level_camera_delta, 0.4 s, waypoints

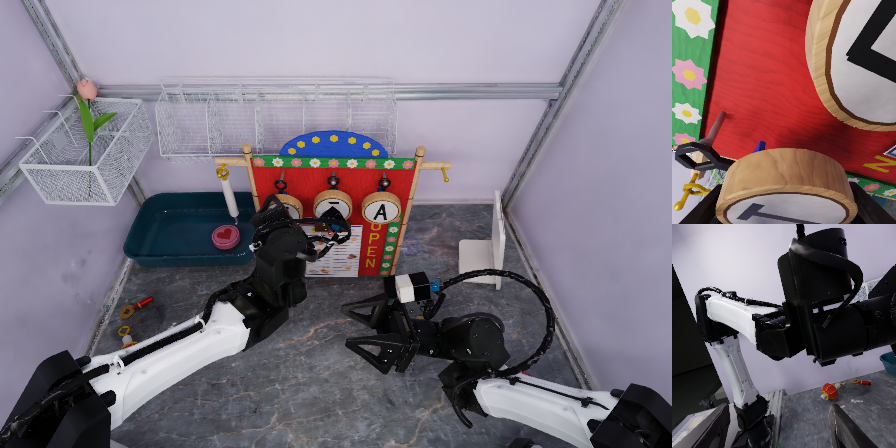R 31 511 246, -96 -29 1, -9 32 94, 63. L -95 501 473, -16 7 98, 41 91 0, 78. Camera 817, 1 75 67, 100 -2 0

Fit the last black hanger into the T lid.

R500500500500500500501 L500500514501501500487
